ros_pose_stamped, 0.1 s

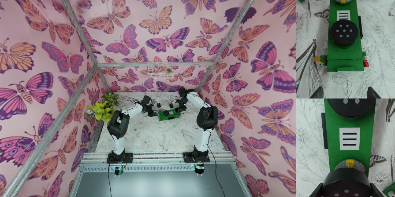R 388 -217 119, -1 14 -99, 98 18 1, 59. L 356 -1 120, 10 -69 -71, -99 -14 0, 56. Camera -114 77 889, 65 0 -76, -1 -100 0
right_pose: {position: {x: 0.3883, y: -0.2173, z: 0.1190}, orientation: {x: -0.640, y: -0.765, z: -0.051, w: 0.051}}
right_gripper: {position: 0.0589}
left_pose: {position: {x: 0.3563, y: -0.0005, z: 0.1195}, orientation: {x: 0.698, y: -0.607, z: 0.288, w: 0.247}}
left_gripper: {position: 0.0556}

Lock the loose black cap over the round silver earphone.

right_pose: {position: {x: 0.3933, y: -0.2195, z: 0.1140}, orientation: {x: -0.638, y: -0.766, z: -0.056, w: 0.054}}
right_gripper: {position: 0.0184}
left_pose: {position: {x: 0.3562, y: -0.0003, z: 0.1194}, orientation: {x: 0.699, y: -0.607, z: 0.287, w: 0.246}}
left_gripper: {position: 0.0561}
